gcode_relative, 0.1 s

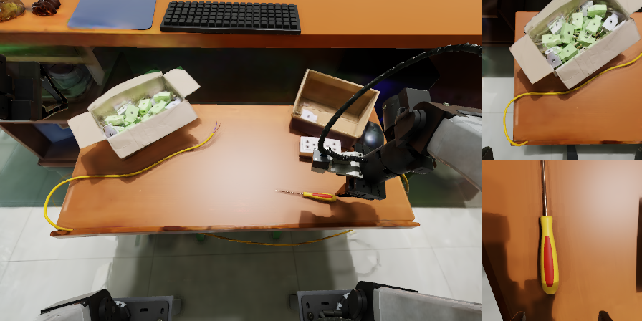R 250 -240 80, 9 23 -97, 97 -23 4, 48. L 275 274 324, 50 0 -87, -1 -100 0, 93. Camera 53 0 572, 47 -3 -88, -3 -100 2

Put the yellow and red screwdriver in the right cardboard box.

T1 G91 G1 X0.0 Y0.0 Z0.0 A-0.1 B0.1 C0.1 S48.1
